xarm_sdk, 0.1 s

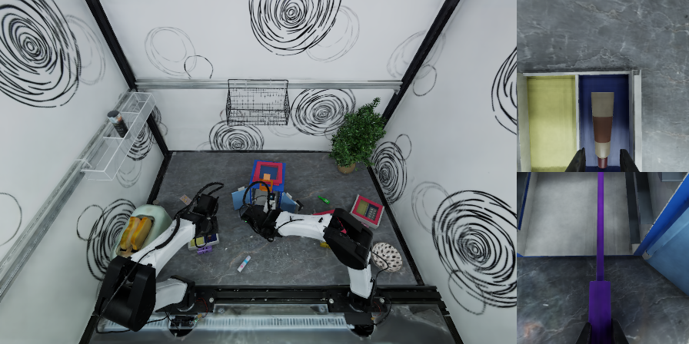R 314 2 52, 66 -10 -74, -16 -99 -2, 16. L 254 262 63, 32 10 -94, 26 -97 -1, 25. Camera -126 52 888, 64 0 -77, 0 -100 1
right.set_servo_cartesian([313.8, 2.2, 51.7, -178.5, -41.9, -10.4])
right.set_gripper_position(141)
left.set_servo_cartesian([253.8, 261.7, 63.3, -179.5, -19.7, 14.9])
left.set_gripper_position(224)

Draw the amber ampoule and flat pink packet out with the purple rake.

right.set_servo_cartesian([313.9, 1.3, 54.8, -177.5, -41.8, -10.2])
right.set_gripper_position(0)
left.set_servo_cartesian([253.6, 261.8, 63.2, -179.5, -19.6, 14.9])
left.set_gripper_position(221)
